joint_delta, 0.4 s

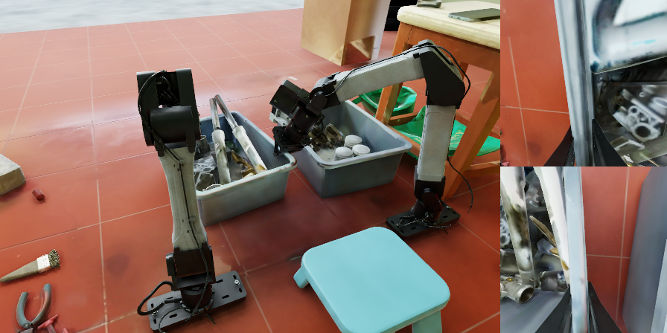R joints 47 99 72 -36 9 43, 307 -29 114, 42 21 -88, 6 -98 -21, 19. L joints -9 108 88 -59 -9 -9, 398 272 112, 21 13 -97, 2 -99 -13, 22. Camera -412 360 647, 75 -31 -58, -38 -92 0

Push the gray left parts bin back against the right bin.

R515443476462593684485 L468524579507499629484
